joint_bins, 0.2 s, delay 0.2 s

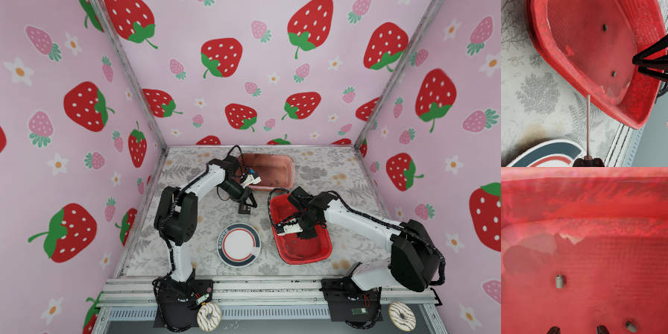R joints 39 82 55 -57 -7 -60, 186 -127 78, 0 16 -99, 99 16 3, 22. L joints -23 110 86 -65 49 17, 283 47 133, -29 -71 -64, -51 -45 73, 4. Camera -124 63 878, 63 0 -77, -1 -100 0

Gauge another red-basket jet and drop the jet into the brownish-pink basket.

128 128 128 128 128 129 60 128 128 128 128 128 128 0
